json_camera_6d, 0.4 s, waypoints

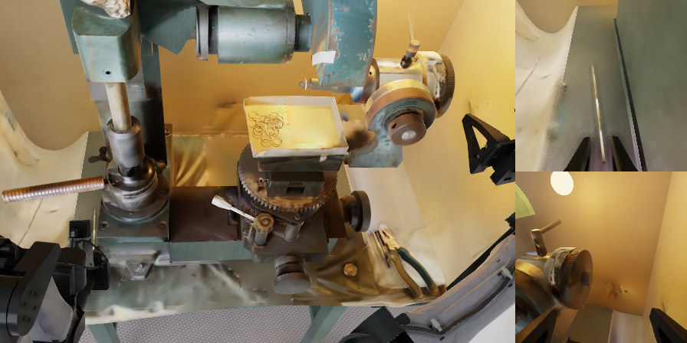R 339 -77 645, -31 -78 55, 94 -17 28, 91. L -346 167 955, -10 -38 92, 99 3 12, 21. Camera 907, 11 -60 -79
{"right": {"position": [0.339, -0.077, 0.645], "rotation": [0.126, -0.604, -0.787, 0.943, -0.173, 0.284], "gripper": 0.091}, "left": {"position": [-0.346, 0.167, 0.955], "rotation": [0.072, -0.924, -0.376, 0.993, 0.029, 0.118], "gripper": 0.021}}

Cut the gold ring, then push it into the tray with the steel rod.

{"right": {"position": [0.339, -0.077, 0.644], "rotation": [0.122, -0.602, -0.789, 0.944, -0.174, 0.279], "gripper": 0.092}, "left": {"position": [-0.347, 0.171, 0.961], "rotation": [0.069, -0.932, -0.355, 0.992, 0.026, 0.124], "gripper": 0.021}}
